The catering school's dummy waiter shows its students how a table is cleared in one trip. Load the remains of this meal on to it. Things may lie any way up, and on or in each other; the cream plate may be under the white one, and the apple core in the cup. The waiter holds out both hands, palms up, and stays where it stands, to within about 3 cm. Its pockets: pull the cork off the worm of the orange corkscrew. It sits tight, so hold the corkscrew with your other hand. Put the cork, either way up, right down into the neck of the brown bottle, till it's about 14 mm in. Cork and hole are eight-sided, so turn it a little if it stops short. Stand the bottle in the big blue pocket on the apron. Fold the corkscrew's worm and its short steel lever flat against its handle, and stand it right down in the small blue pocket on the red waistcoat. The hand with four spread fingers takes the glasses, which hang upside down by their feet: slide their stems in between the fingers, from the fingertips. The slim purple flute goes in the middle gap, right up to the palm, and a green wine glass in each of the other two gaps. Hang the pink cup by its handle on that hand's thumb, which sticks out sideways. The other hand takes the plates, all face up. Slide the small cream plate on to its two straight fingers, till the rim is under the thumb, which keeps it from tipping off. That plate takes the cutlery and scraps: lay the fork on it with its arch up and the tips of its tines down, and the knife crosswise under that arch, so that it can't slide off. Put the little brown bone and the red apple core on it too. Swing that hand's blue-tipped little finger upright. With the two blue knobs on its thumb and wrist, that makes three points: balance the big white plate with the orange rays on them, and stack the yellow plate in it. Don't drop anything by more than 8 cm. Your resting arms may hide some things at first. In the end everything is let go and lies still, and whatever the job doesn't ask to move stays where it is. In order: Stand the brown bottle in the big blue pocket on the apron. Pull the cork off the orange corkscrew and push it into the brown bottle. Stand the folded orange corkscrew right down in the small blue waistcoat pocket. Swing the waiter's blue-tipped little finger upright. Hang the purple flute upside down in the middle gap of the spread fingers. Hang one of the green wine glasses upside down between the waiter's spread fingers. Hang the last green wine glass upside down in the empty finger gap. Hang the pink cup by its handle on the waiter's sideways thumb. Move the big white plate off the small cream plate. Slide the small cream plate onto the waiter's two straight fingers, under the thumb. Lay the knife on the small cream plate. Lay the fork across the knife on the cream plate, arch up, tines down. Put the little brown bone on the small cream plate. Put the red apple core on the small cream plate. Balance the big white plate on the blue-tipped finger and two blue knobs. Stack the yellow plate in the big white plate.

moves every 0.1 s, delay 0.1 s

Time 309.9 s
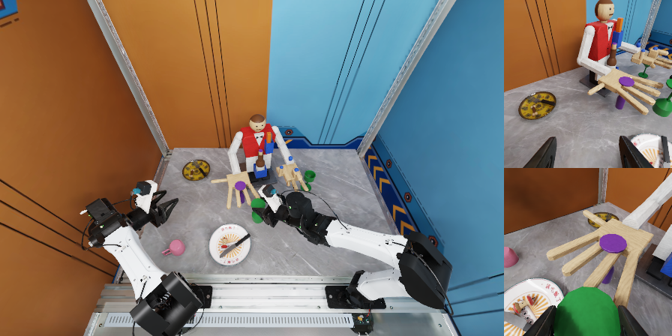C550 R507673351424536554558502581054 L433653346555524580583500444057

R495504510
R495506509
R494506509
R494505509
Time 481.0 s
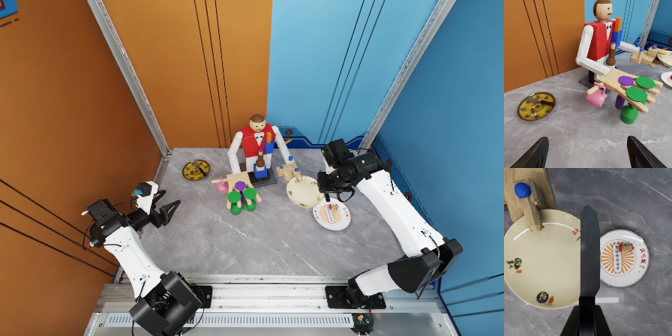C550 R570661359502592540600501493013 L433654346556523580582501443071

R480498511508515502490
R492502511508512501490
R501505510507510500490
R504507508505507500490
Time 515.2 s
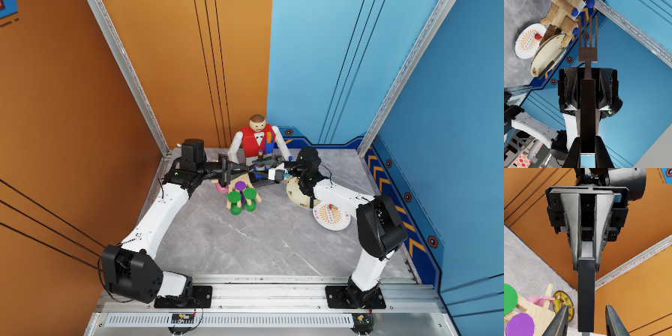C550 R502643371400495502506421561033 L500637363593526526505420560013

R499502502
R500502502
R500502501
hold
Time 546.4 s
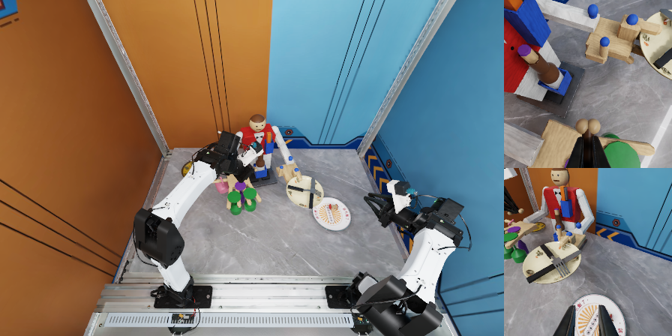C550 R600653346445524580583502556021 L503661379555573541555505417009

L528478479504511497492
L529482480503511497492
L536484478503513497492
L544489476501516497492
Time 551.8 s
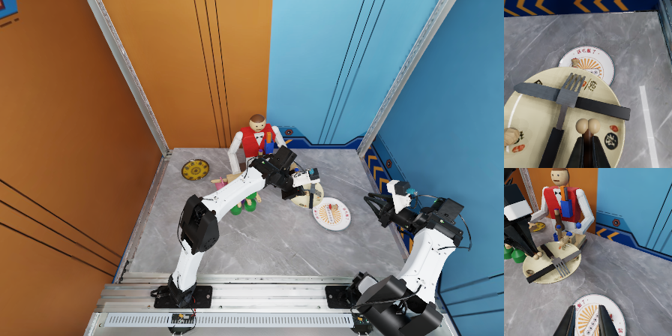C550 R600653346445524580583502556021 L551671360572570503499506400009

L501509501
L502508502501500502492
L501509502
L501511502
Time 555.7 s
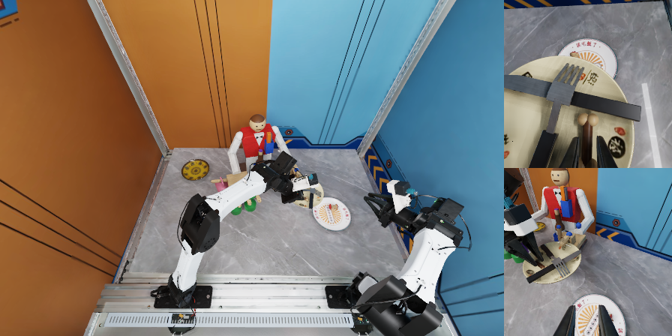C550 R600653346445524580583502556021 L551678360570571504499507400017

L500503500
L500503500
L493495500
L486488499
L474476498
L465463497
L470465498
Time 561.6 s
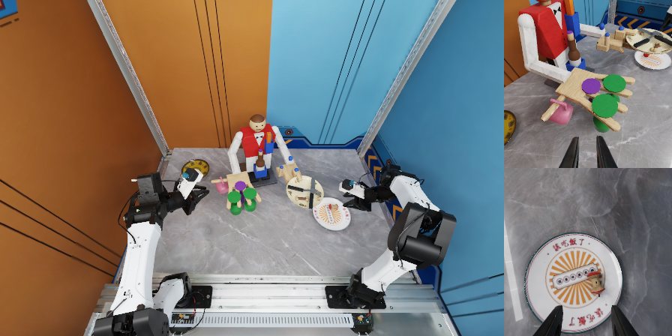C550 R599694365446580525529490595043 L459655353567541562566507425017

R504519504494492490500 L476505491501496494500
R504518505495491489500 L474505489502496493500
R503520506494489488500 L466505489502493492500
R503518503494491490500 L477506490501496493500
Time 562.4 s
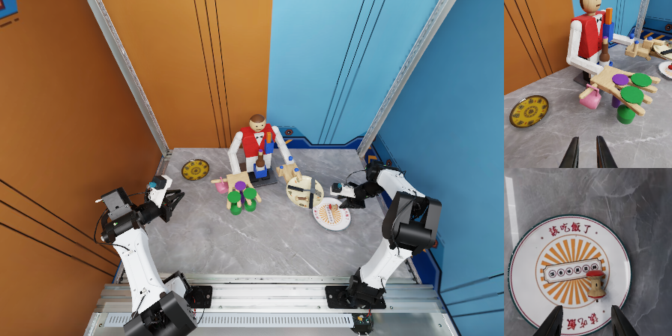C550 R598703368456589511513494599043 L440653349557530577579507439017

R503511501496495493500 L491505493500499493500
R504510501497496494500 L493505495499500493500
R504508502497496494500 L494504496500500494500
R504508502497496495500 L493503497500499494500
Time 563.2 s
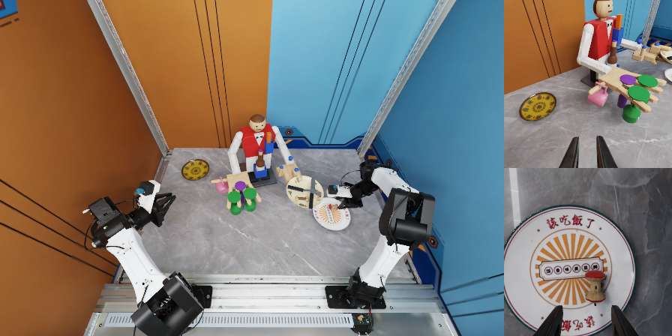C550 R598706369462592506507496600043 L434653346554525580582504443017

R503504500498498497500 L499500499499501496500
R503504500498499497500 L499500500499501496500
R503504500498499497500 L499500500499500496500
R503504500498499497500 L499501500499500496500
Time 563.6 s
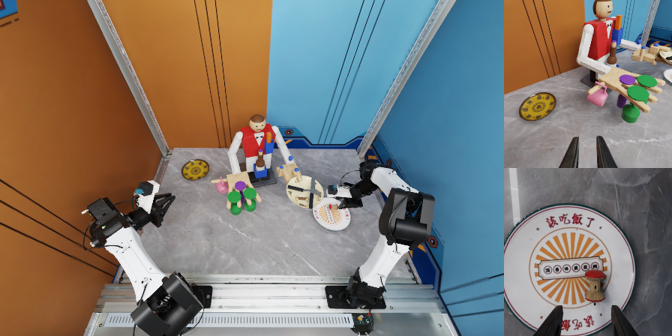C550 R598707369463593506506496600043 L434653346554525580582504443017

R502504500497499498500 L500501500499500496500
R502504499497499498500 L500501500500500496500
R502504499497499498500 L500501500500500496500
R502504499497499498500 L500501500499500496500
R502504499497499498500 L500502500499500496500
R502504499497499498500 L500503500499500496500
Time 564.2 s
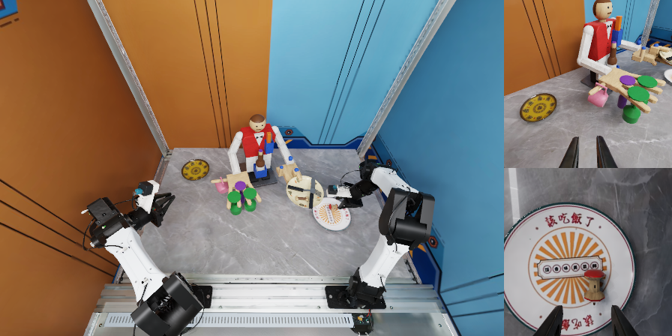C550 R598707370463593506506496600043 L434653346554524580582505443017

R502503498497499498500 L500503500499500496500
R501502498 L500503500498500496500
R500501498 L500503499498500496500
L500503499498500496500
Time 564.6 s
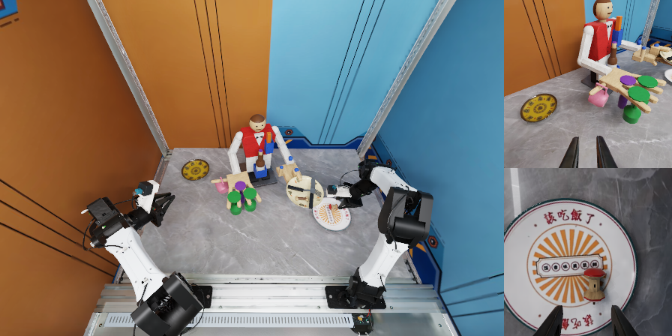C550 R599708370464593504505497600043 L434653346554524580582505443017

R500500498 L500503499498500496500
R500500498 L500502500499500496500
R500500498 L500502500499500496500
L500502500499500496500
L500503500499500496500
L500503500499500496500
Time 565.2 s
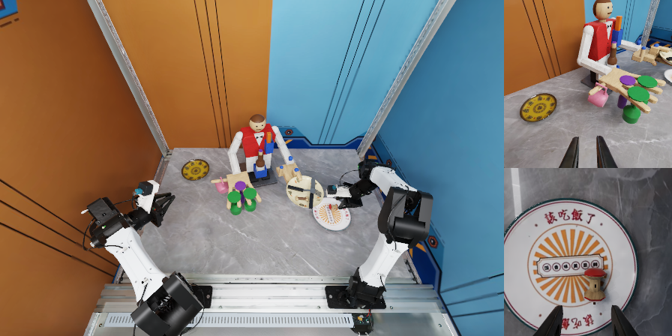C550 R599708370465593504505498600043 L434653346554524580582505443017

L500503499499500496500
L500503499498500496500
L500503499498500496500
R501511505499500499494 L500503499498500496500
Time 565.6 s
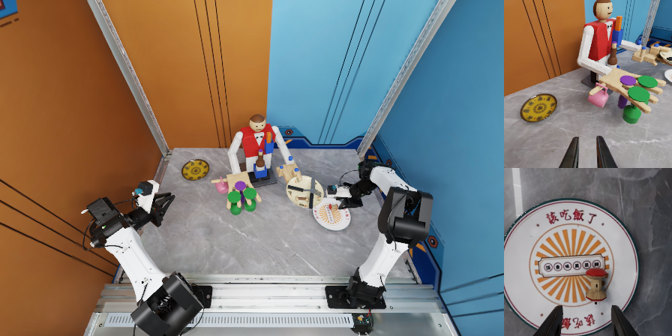C550 R599708369465593503505498600043 L434653346554524580582505443017

R501519510498500499494 L500503500499500496500
R501522512 L500502500499500496500
R499521510 L500503500499500496500
R498516508 L500503499499500496500
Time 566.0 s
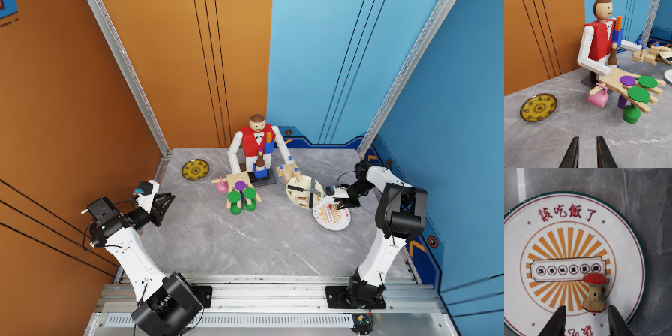C550 R599713371465594499504502600038 L434653346554524580582505443017

R497513506503501499500 L500503499498500496500
R497512502 L500503499498500496500
R497514499 L500503499498500496500
R497514498 L500503500499500496500
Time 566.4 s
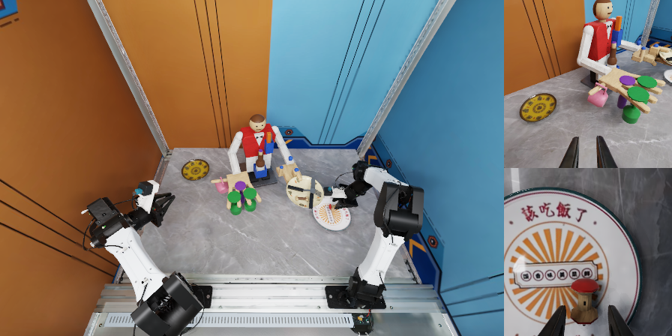C550 R598716373466594502503499600038 L434653346555524580582504443017

R497515498 L499502500499500496500
R496515497 L499502500499500496500
R496515498 L500503500499500496500
R497513497 L500503500499500496500
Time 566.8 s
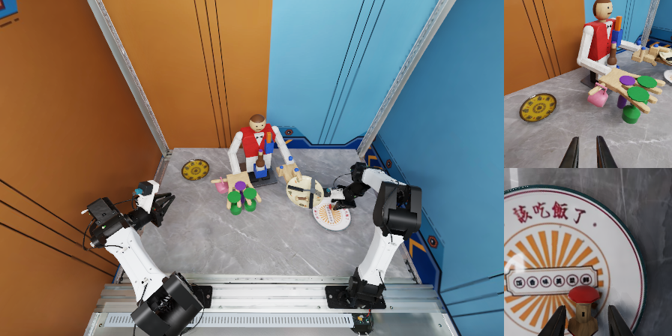C550 R597718373466594502503499600038 L434653346555524580582504443017

R498510498 L499503500499500496500
R499507497 L500503499498500496500
R499506497 L500503499498500496500
R499506496 L500503499498500496500
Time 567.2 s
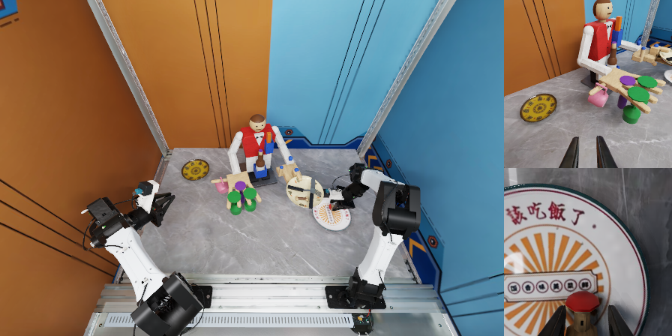C550 R596720373466594502503499600038 L434653346554524580582505443017

R499506496 L500503500499500496500
R499506496 L499503500499500496500
R499505497 L499503500499500497500
R500503499 L500503500499500496500
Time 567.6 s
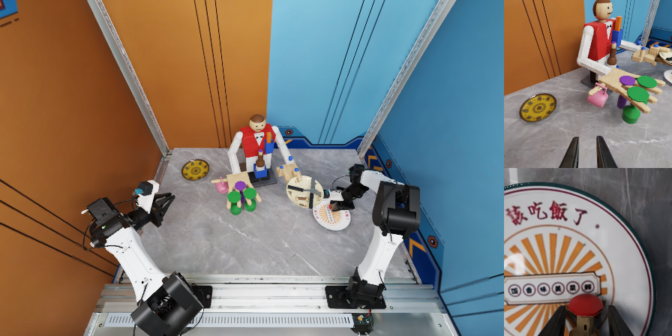C550 R596721373466594502504500600038 L434653346555524580582504443017

L500503500499500496500
L499503500499500496500
R500502500 L500503499498500496500
L500503499498500496500
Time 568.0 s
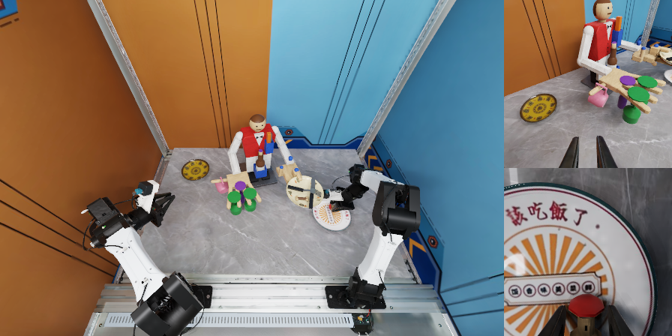C550 R596721373466594502505500600038 L434653346554524580582505443017

L500503499498500496500
L499503500499500496500
R500502499 L499503500499500497500
L499503500499500497500
L499503500499500497500
L499503500499500497500
L499503500499500497500
L500503500499500497500
R500502499 L500503500499500497500
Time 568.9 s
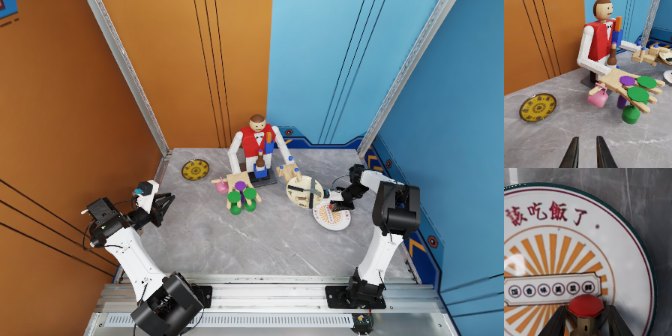C550 R596721373466594502505500600038 L434653346555524580582504443017

L500503500499500497500
L500503500499500497500
L500503500
L500504500
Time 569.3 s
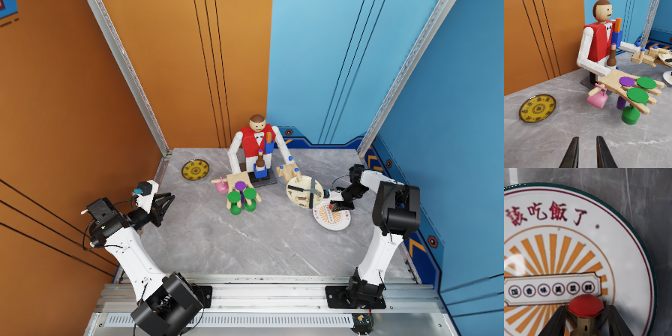C550 R596721373466594502505500600038 L434652346555523580582504443017

L500504500
L499504500
L499504500
L500504500
L500504500
L500504500
L500504500
L500504500
L500504500
L500504500
L500503500
hold
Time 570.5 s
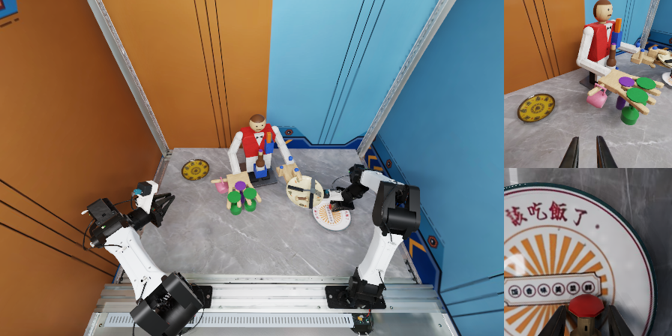C550 R596721373466594502505500600038 L433653346555523580582502443017

hold
hold
hold
R500502499500501500462
R500502500500501500462
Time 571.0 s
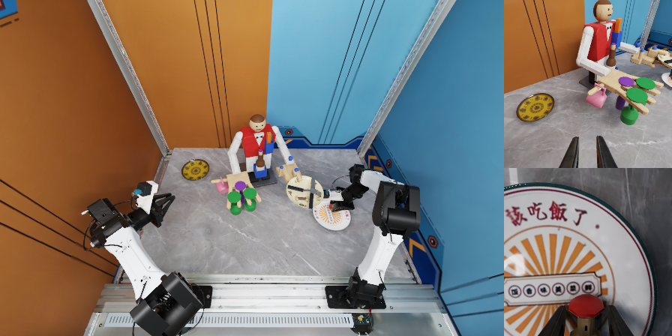C550 R596721373466594502505500600031 L433653346555523580582501443017

R500501498499500500476
R500501498499500499476
R500501498499500499476
hold
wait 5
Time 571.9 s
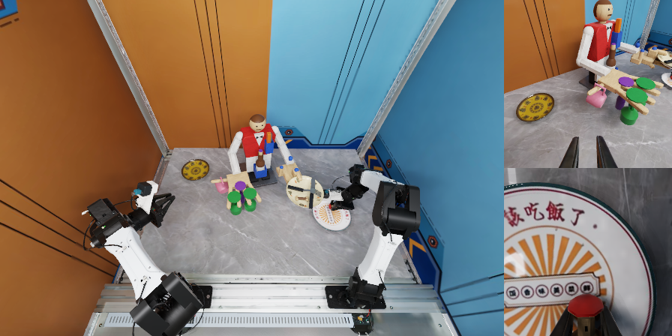C550 R596721373466594502506500600025 L433653346555523580582501443017

hold
hold
R500501498500499500514
R500501498500499500509
R500501499500499500508
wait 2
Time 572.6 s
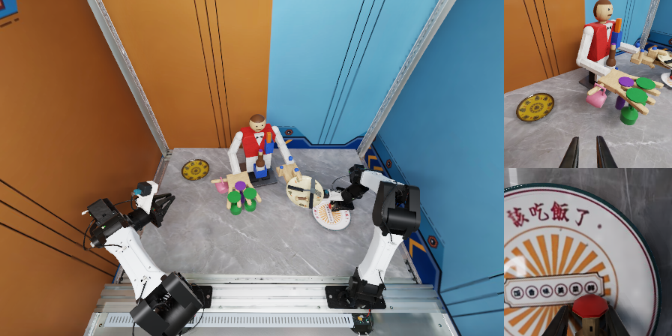C550 R596721372465594502506500600034 L433653346555523580582501443017

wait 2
R502496501
R503492501500500499500
R503492501
R503492502
R503492502
R503492501
R503492502
R503492502
R503492502
R503492502
R503492502
R502492502
R501494503
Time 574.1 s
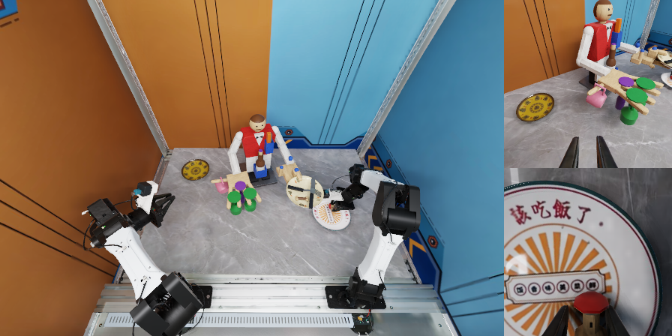C550 R597720372467594501506501600034 L433653346555523580582501443017

R501496502
R501496502
R501496502
R500496503
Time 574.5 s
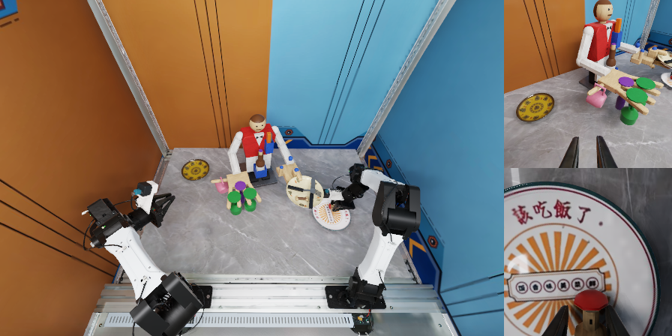C550 R597720372467594501506501600034 L433653346555523580582501443017

R500496503
R500496503
R501496503
R501496503
R500497503
R499497502
R500497502
R500497502
R500497502
R500497502
R500497502
R500497502
R499497502
R499497502
R499497502
R499497502
R499497502
R500497502
R500497502
R499497502
R499497502
R499497502
R499497502
R499497502
R499497502
R500497502
R500498502
R499498502
R499498501
R499498501
R500498501
R500498501
hold
R499498501
R499498501
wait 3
R500499501501500501467
R500499501501500501466
R500500500500500500476
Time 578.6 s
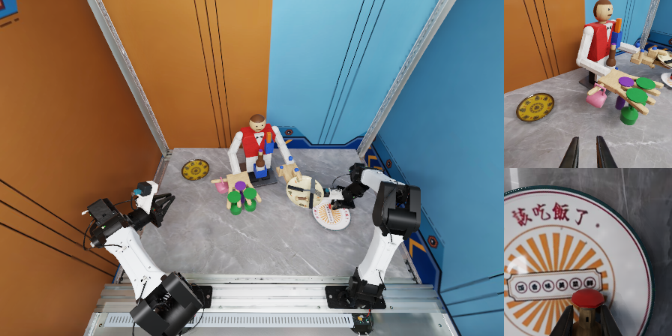C550 R596719373466594501506501600025 L433653346555523580582501443017

R500501500500500500476
R500501500500500500476
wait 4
R501491500
R502481500
R507468499
R512459497
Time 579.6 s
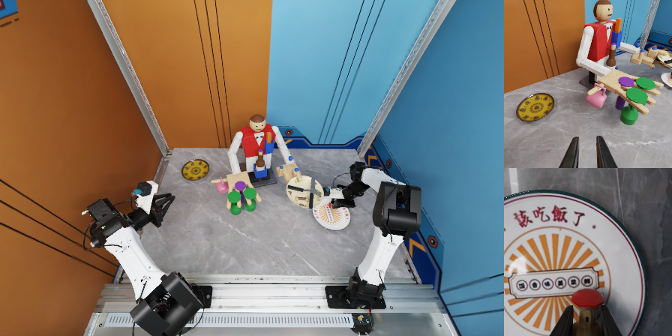C550 R597716374466594502506500600025 L433653346555523580582501443017

R516455493
R517456489496499500490
R511472487495499501490
R504488485494498501490
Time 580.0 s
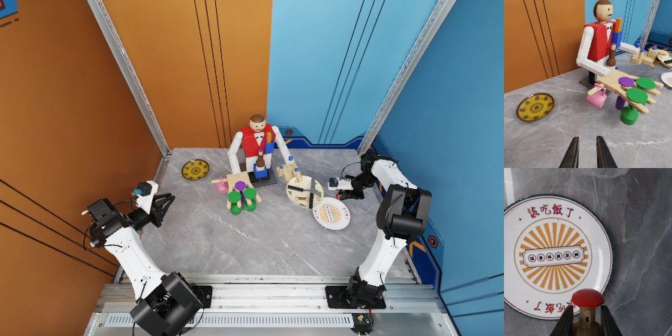C550 R602701376467594507507495600025 L433653346555523580582501443017

R500500485494499501490
R499503489495499501490
R500503492496499500490
R500503493496499500490
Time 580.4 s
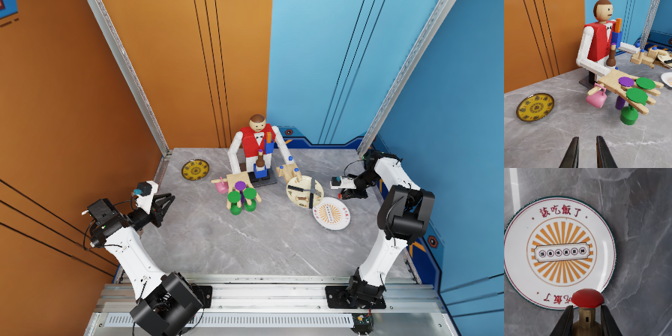C550 R602699374466594504506498600025 L433653346555523580582501443017

R500503494497499500490
R500503494
R501503495
R501503495
R501503495
R501503495
R501503495
R501503495
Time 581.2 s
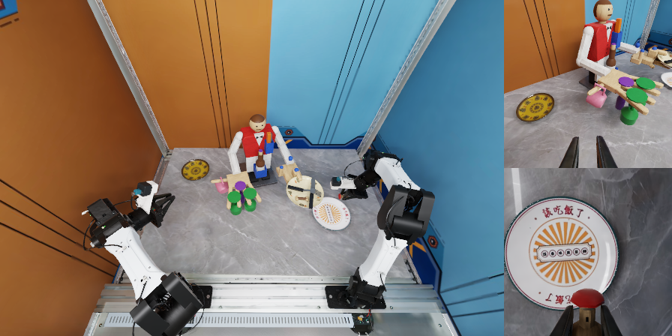C550 R602699374466594503505498600025 L433653346555523580582501443017

R501503496
R501503497
R501503498
R501503498
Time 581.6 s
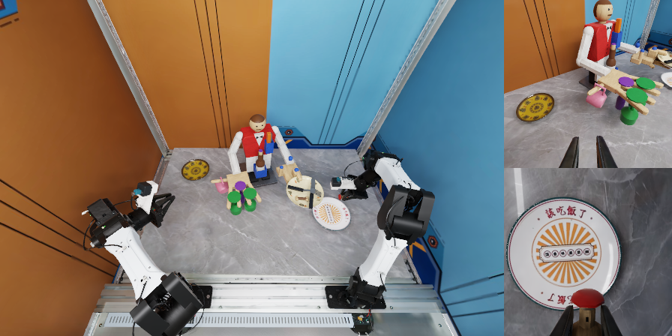C550 R602699373466594502505499600025 L433653346555523580582501443017

R501503498
R501502499
R501502499
R501502499
R501503499
R501503499
R501503499
R494484504499509501490
R488465508498517502490
R481450511499523504490
R476442512500527505490
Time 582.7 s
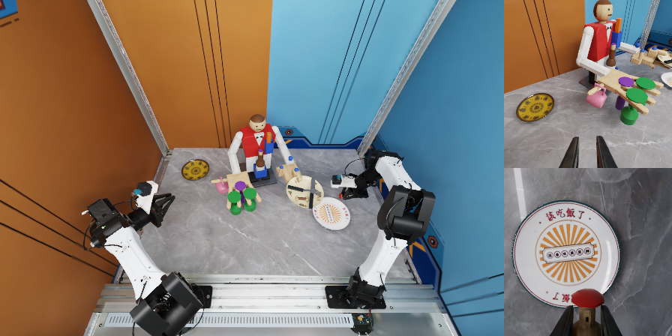C550 R602695374466594503513501599025 L433653346555523580582501443017

R468445507498528507490
R466448504497529509490
R466453504497530510490
R466456503497530510490
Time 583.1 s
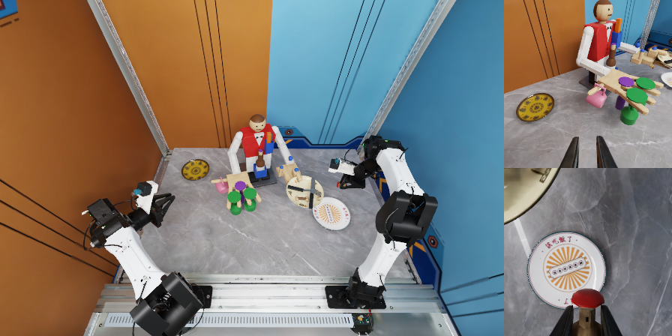C550 R595681377465593511537503593025 L433653346555523580582501443017

R467458504498530511490
R466459505499530511490
R467461505499530512490
R468463506500530512490
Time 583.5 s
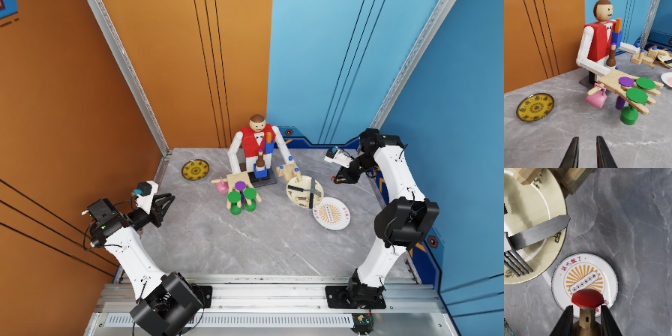C550 R587671376462591517560510579025 L433653346555523580582501443017

R469465507500530512490
R469466507501529512490
R470467509501529513490
R472469510502529513490
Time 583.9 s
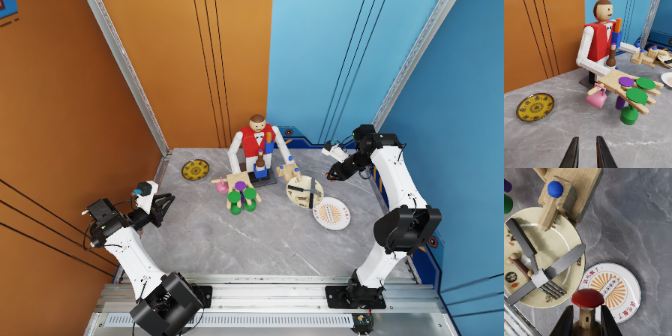C550 R578664375461589522578519559025 L433653346555523580582501443017

R474472511502529513490
R475474511502529513490
R476479510501529513490
R478483511501529513490
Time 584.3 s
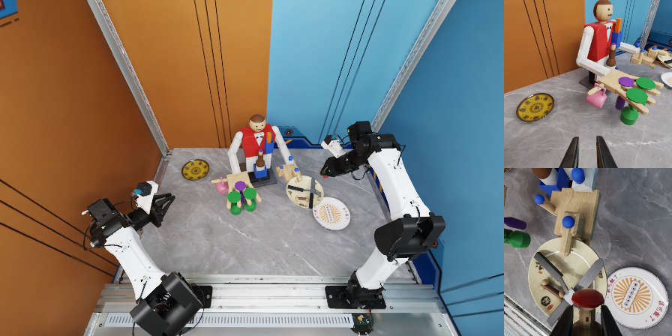C550 R571658375459586530588529537025 L433653346555523580582501443017

R480486512501529513490
R482486514502529513490
R483488515503529513490
R484490516503529513490
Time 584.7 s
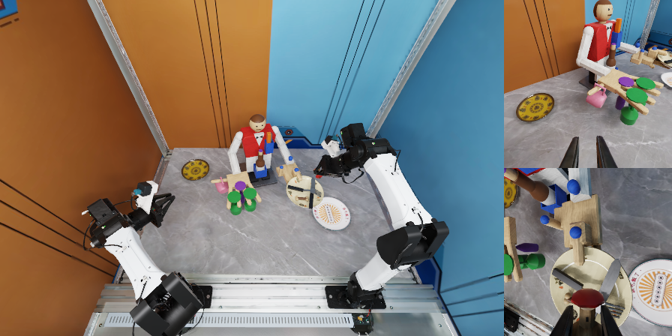C550 R565658374459584536591539511025 L433653346555523580582501443017

R485494516504529514490
R486496517504529514490
R490499517506522511490
R493498518508515508490
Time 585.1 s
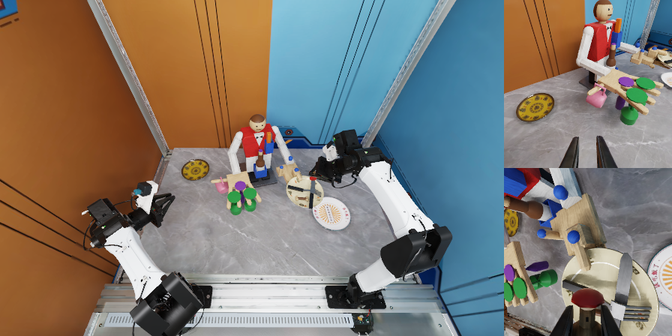C550 R561662373461582541587548485025 L433653346555523580582501443017

R496497518509509505490
R496495517510506504490
R495493516510504503490
R495493514510503502490
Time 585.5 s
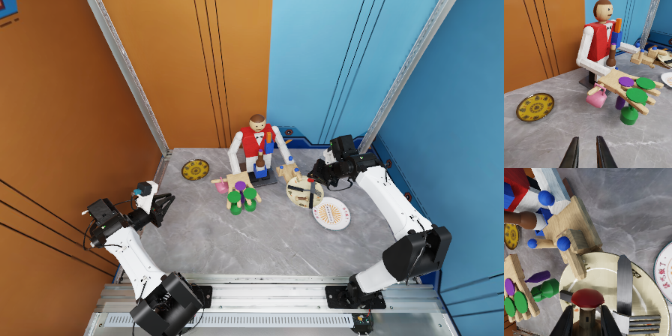C550 R561666374463582544583550477025 L433653346555523580582501443017

R495493513510502502490
R495494512510502502490
R495492512509501502490
R495488512510501502490
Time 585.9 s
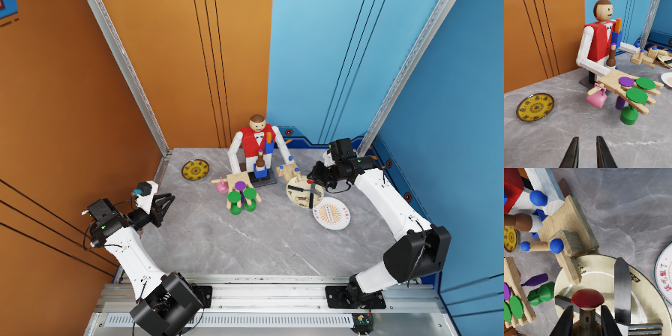C550 R561669374463582545583551476025 L433653346555523580582501443017

R495486513510501502490
R495486512509501502490
R495486511509501502490
R495487511508501502490
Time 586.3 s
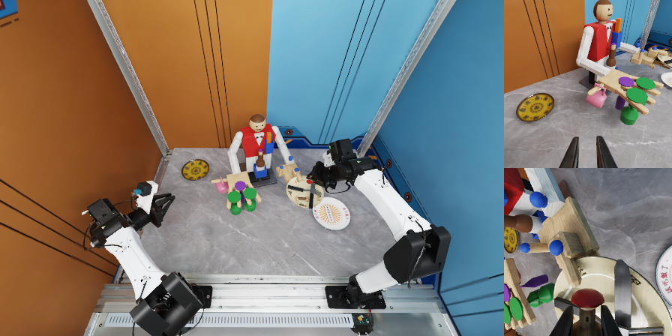C550 R561669375463581546582551476025 L433653346555523580582501443017

R495487511508501502490
R495487510508501502490
R495487510508501502490
R495487510508500501490
R495487510508500501490
R495487510509500501490
R495487510508500501490
R495487510508500501490
R495487510508500501490
R495487510508500501490
R495487510508500501490
R496487510508500501490
R498489508507501501490
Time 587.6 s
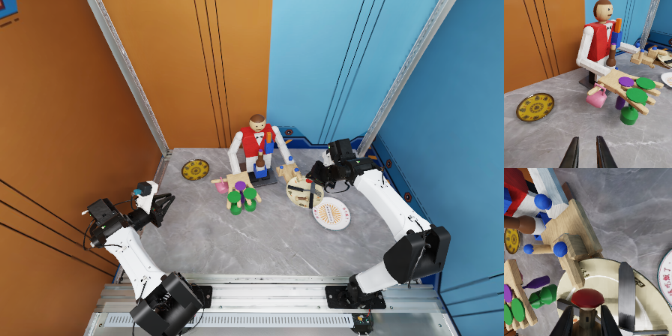C550 R560668376463580547582552477025 L433653346555523580582501443017

R499492506505501501490
R499495504503501501490
R499498502
R499499502
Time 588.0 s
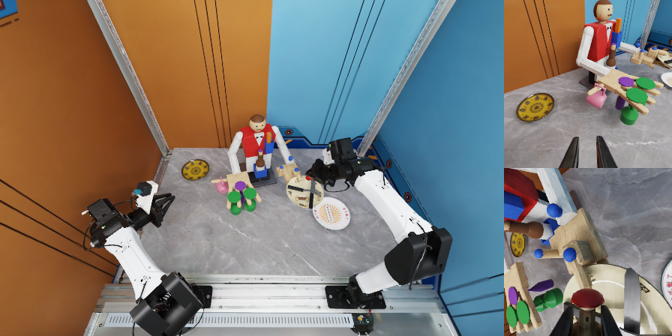C550 R560666377463577551582553479025 L433653346555523580582501443017

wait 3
R499503502
R499508502
R500508501
R500508501
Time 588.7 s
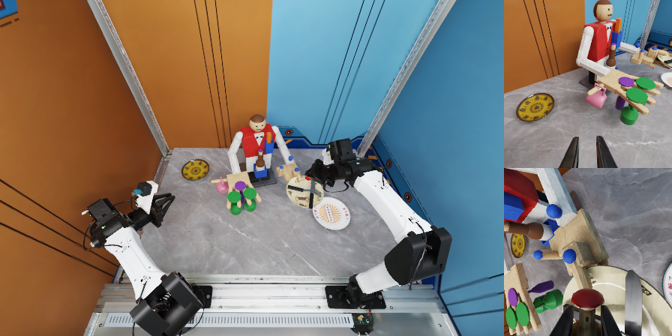C550 R559667377462577551582554479025 L433653346555523580582501443017

R499506502502500500490
R499507502
R499508501
R499507502502501500490
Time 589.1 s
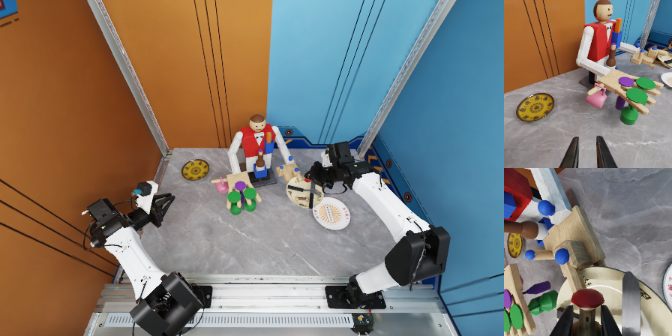C550 R559670378463577551582553479025 L433653346555523580582501443017

R499506502
R499504502
R500501502
hold
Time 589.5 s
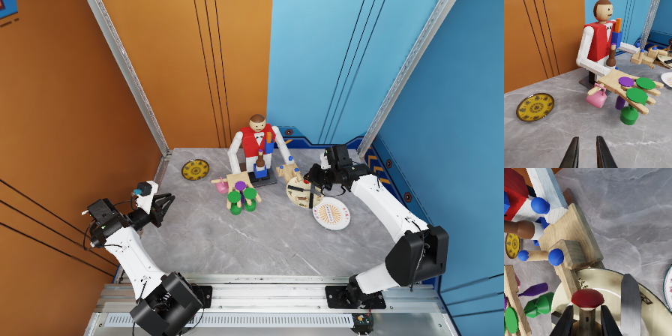C550 R559673378463577552582553479025 L433653346555523580582501443017

hold
hold
hold
hold
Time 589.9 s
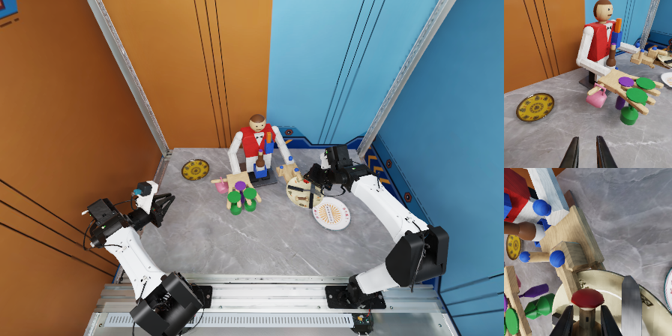C550 R559672378463576553582554480025 L433653346555523580582501443017

hold
R500502500
R500505500
R500507500
R500507500
R500506500
